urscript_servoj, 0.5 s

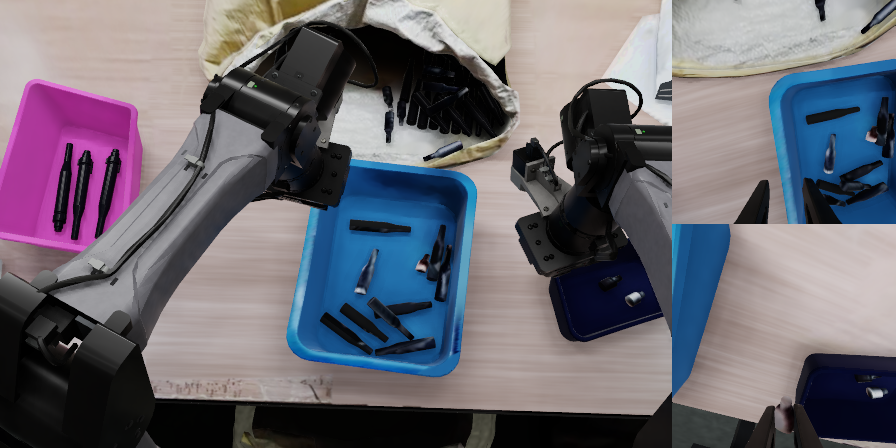R joints 8 106 85 -70 1 -20, 333 -181 98, -3 -1 -100, 48 -88 -1, 14. L joints -18 101 86 -61 2 -13, 362 108 142, 22 -10 -97, -11 -99 8, 26. Camera 54 29 812, 37 6 -93, 16 -99 0
servoj([0.1450, 1.8436, 1.4781, -1.2223, 0.0151, -0.3575]) # right
rq_move(216) # right
servoj([-0.3159, 1.7567, 1.5093, -1.0639, 0.0407, -0.2190]) # left
rq_move(182) # left

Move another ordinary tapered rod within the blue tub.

servoj([-0.1158, 1.8757, 1.4622, -1.2597, 0.0658, -0.4656]) # right
rq_move(255) # right
servoj([-0.5158, 1.9564, 1.6780, -0.9831, 0.1083, -0.4207]) # left
rq_move(180) # left
